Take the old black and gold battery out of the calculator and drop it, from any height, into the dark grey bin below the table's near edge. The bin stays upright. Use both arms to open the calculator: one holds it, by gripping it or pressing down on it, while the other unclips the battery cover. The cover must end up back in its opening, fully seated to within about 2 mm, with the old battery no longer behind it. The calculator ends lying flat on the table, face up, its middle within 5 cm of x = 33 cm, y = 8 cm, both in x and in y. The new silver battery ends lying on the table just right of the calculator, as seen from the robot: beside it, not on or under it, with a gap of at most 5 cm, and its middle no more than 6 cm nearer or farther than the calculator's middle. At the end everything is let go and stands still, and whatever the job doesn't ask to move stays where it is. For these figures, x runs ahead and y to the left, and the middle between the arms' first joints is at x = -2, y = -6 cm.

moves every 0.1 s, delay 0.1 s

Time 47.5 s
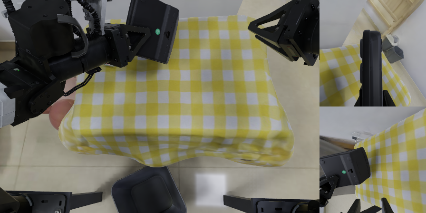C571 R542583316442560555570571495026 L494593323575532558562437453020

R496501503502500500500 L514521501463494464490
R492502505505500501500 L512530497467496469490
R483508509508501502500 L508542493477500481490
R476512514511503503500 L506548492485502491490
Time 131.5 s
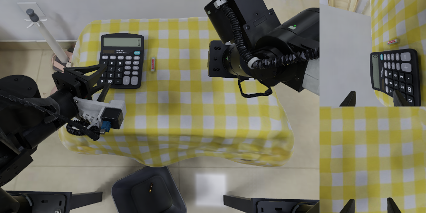C571 R536610316503587548600499496039 L471607306557538573497590456045

hold
L500498501
L500498501
hold
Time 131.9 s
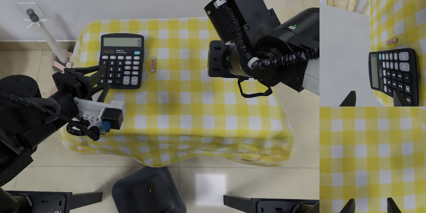C571 R536610316503587548600499496039 L471607306556539573496589455045

hold
hold
hold
hold
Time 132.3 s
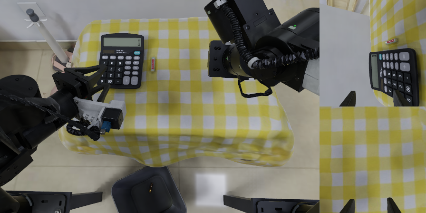C571 R536610316503587548600499496039 L471607306556539573496589455045

hold
hold
hold
hold
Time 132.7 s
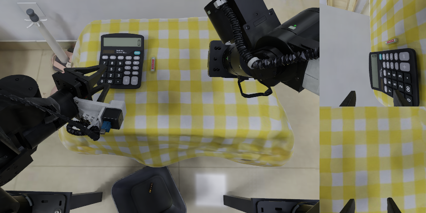C571 R536610316503587548600499496039 L471607306556539573496589455045

hold
hold
hold
hold
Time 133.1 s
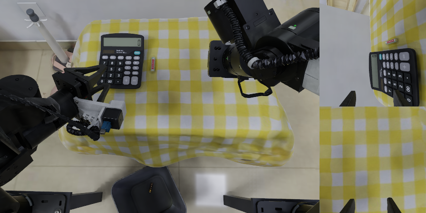C571 R536610316503587548600499496039 L471607306556539573496589455045

done
